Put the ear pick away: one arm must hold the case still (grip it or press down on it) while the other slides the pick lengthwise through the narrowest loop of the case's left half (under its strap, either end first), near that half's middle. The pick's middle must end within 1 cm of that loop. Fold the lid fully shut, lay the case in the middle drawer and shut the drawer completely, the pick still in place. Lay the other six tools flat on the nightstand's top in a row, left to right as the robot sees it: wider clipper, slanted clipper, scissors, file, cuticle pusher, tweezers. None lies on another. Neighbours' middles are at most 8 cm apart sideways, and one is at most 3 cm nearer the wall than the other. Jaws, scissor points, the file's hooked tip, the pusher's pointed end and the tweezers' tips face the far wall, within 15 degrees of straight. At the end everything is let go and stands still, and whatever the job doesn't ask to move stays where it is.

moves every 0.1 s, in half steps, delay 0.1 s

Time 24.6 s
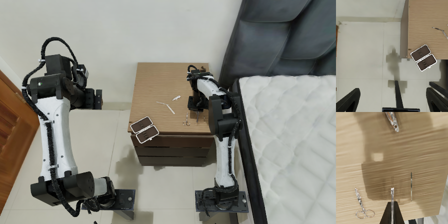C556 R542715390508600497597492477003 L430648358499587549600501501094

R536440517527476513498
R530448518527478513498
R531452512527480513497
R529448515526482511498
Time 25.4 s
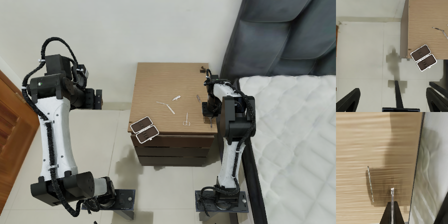C556 R556718385505600498599495489003 L430648358499587549600501501094

R502452529526494509498
R502452529526494509498
R502452529526496509498
R500450529526496509498
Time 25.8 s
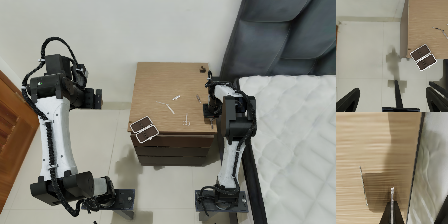C556 R557720384504600498599495491003 L430648358499587549600501501094

R498448530525496507498
R498448528523496508498
R496448528523498508498
R497448526521498508498
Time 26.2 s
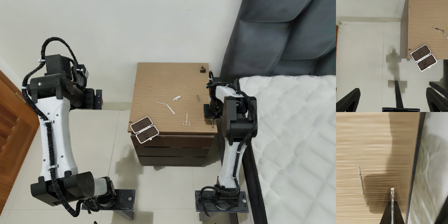C556 R558720384504600500600496491003 L430648358499587549600501501094

R495448526521498508498
R495448526521498508498
R495450524521498507498
R493456521518498505498
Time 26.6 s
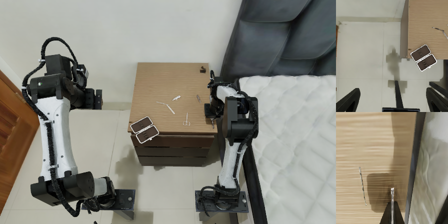C556 R558719385502600503600498491003 L430648358499587549600501501094

R494470514511498503498
R498490507
R498502501
hold
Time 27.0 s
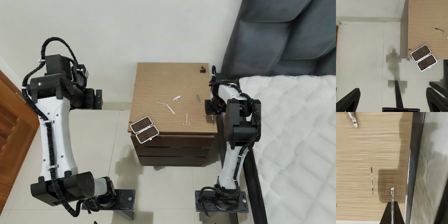C556 R557713387500600509600501492003 L430648358499587549600501501094

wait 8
R502522499
R502540501
R502546499
R501552496
R502550493
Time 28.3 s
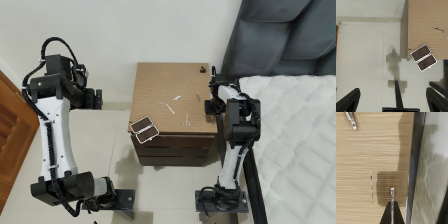C556 R557716388500599510600501492003 L430648358499587549600501501094

R501544498
R501534498
R501528496
R501522496496500499519
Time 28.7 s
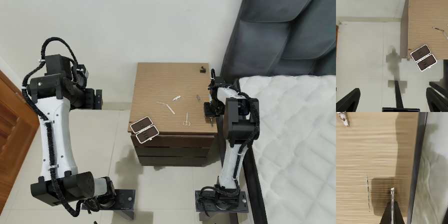C556 R557719388500599510600501492003 L430648358499587549600501501094

R502522493496500499519
R502522491496500499514
R502520491
R502516493
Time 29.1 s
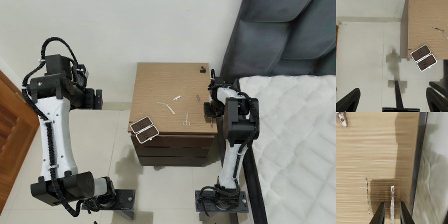C556 R557720388500599510600501492021 L430648358499587549600501501094

R500512494
R501508496
R501510496
R501508496
R501508496
R501486496
R501462496
R501450496
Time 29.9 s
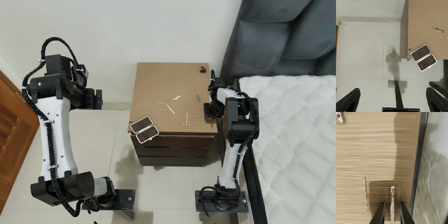C556 R557721388500600510600501492021 L430648358499587549600501501094

R502438499
R502434501
R502434499
R494424516506496498500
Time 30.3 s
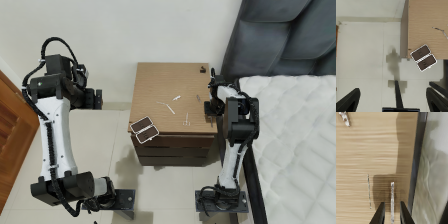C556 R557718388500600508600501492021 L430648358499587549600501501094

R485410535512492499500
R476414563518486499505
R471432573521480500505
R464458569519476501500
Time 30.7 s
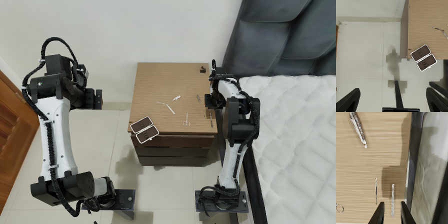C556 R557708395500599515600501494024 L430648358499587549600501501094

R459486568515474502500
R457500575513474502500
R456498585520474503500
R458494585522476504506
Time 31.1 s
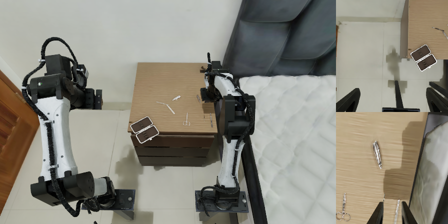C556 R552707405499598521600500505025 L430648358499587549600501501094

R463494575523478506506
R467494568521482507500
R471494560520484505500
R473490551518486505500
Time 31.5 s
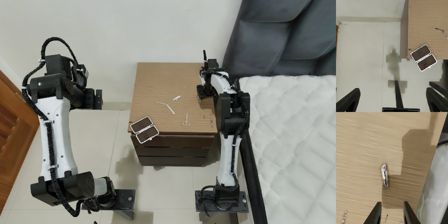C556 R549710413495596526599501514031 L430648358499587549600501501094

R475490543516488504500
R478490538514490504500
R481494535514492504500
R480496533512492505500
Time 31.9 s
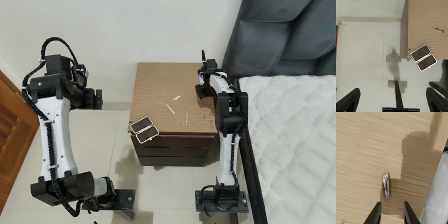C556 R548712416494596529598501517031 L430648358499587549600501501094

R480498533512492505500
R480500531512492505500
R481494528511494503500
R482488526511494503500
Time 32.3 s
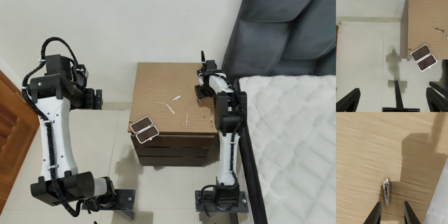C556 R547715418493595530598502519031 L430648358499587549600501501094

R483486521509496504500
R485486521509496504500
R485488519507496504500
R487486518507496504500
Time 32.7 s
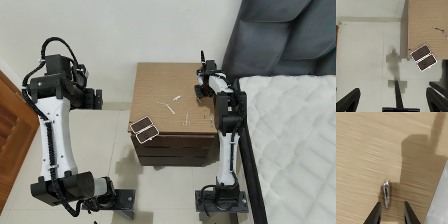C556 R547715419492595531598501519031 L430648358499587549600501501094

R486488516507496502500
R491488513507496502500
R494492508
R499494504
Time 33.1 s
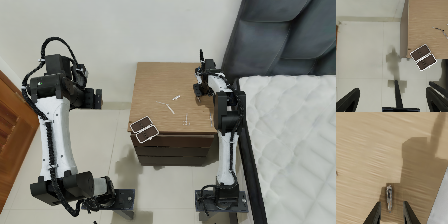C556 R545714420491594534598502521031 L430648358499587549600501501094

R502496501
hold
R502496499
R502498499
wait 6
R499510498
R499522496
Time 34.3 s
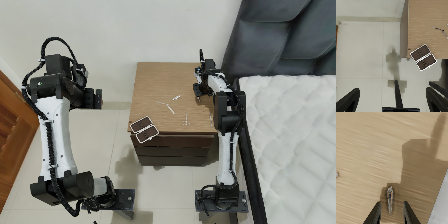C556 R545713421490593534598502522031 L430648358499587549600501501094

R499524496
R499532490496502499500
R499534490
R499540490
